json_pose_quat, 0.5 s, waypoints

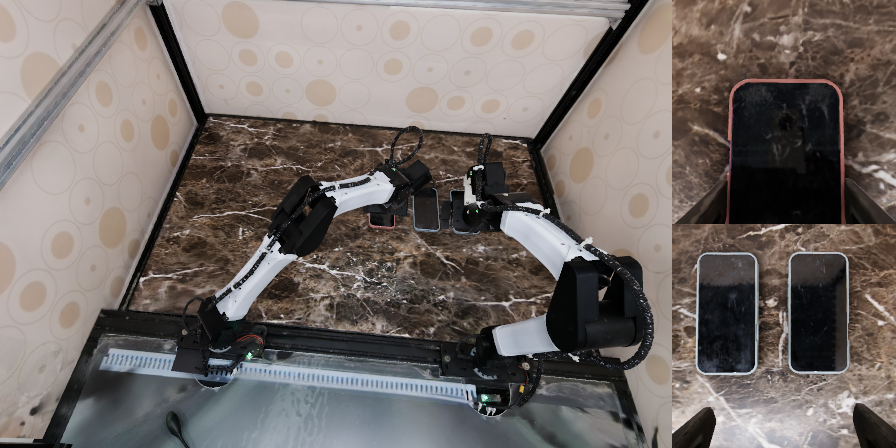R 333 -257 102, 48 0 -88, 1 -100 1, 94. L 413 -60 21, 47 6 -88, 2 -100 -6, 73. Camera -194 33 858, 53 4 -84, 9 -100 2
{"right": {"position": [0.333, -0.257, 0.102], "rotation": [0.003, 0.969, 0.005, 0.248], "gripper": 0.094}, "left": {"position": [0.413, -0.060, 0.021], "rotation": [0.032, -0.969, -0.004, -0.245], "gripper": 0.073}}

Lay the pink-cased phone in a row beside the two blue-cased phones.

{"right": {"gripper": 0.095}, "left": {"position": [0.418, -0.068, 0.017], "rotation": [0.013, -0.968, 0.000, -0.252], "gripper": 0.056}}
